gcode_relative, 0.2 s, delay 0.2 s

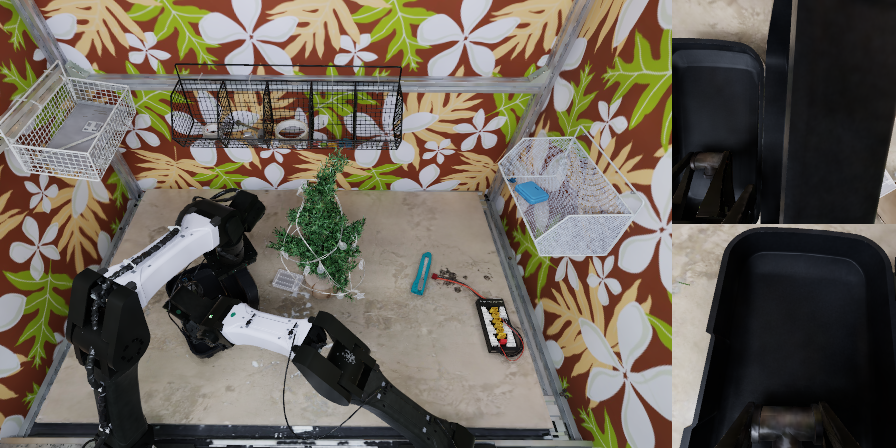R 308 242 27, 50 39 -78, 61 -79 0, 45. L 390 170 119, 23 19 -96, 58 -81 -2, 45. Camera -104 -75 877, 64 0 -77, 0 -100 0

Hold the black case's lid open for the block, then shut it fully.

T1 G91 G1 X0.0 Y0.0 Z0.0 A0.2 B0.1 C-0.1 S38.4
T2 G91 G1 X-0.4 Y0.0 Z0.0 A0.0 B0.0 C0.0 S40.9
